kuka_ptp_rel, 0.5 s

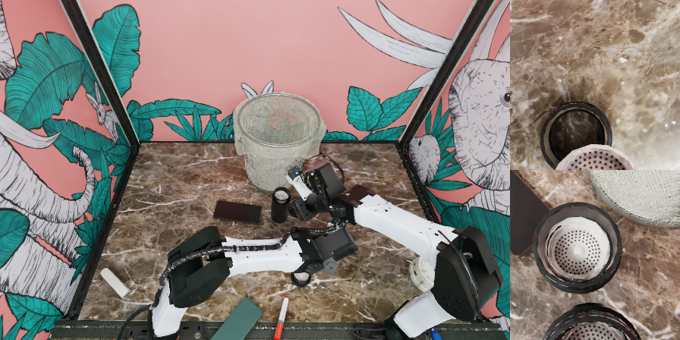R joints 36 90 65 -28 1 -3, 342 -67 152, 50 34 -79, 60 -80 3, 51. L joints -75 114 83 -29 -19 -32, 210 -138 95, 46 -36 -81, -57 -82 4, 43. Camera -141 64 890, 64 0 -77, 1 -100 0

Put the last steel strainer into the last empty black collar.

R: PTP_REL {A1 0.31, A2 -0.37, A3 1.20, A4 1.45, A5 0.03, A6 0.55}
R: GRIP(9.2)
L: PTP_REL {A1 0.11, A2 0.03, A3 -0.28, A4 0.56, A5 0.39, A6 0.32}
L: GRIP(0.0)
